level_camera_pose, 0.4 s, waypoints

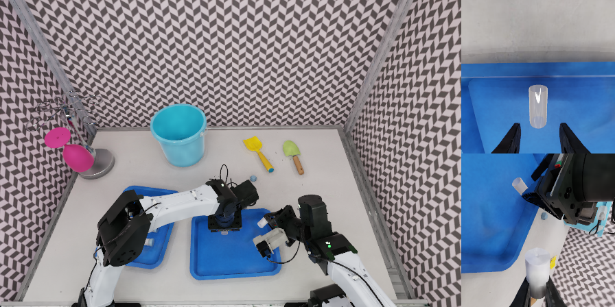R 105 748 363, -57 59 57, -41 -81 43, 15. L -29 834 379, -2 99 16, 100 1 5, 41. Camera 881, -1 77 64, 100 1 0
R526687341443559557459419543015 L493708345498599516600501505041

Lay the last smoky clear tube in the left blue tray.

R526687341443559557459419543013 L494711345499599517600500505042
